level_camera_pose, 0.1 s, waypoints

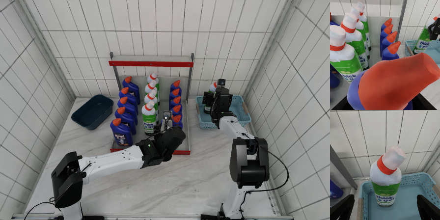R 268 678 680, 16 33 93, 99 0 -17, 91. L 15 659 466, 11 36 93, 99 -5 -10, 67. Camera 900, 0 76 65, 100 0 0
R567669420516533593599500483091 L504665366511536593599495490067

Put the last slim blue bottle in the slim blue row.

R567669420516533593599500483092 L508669369505536593600501494027
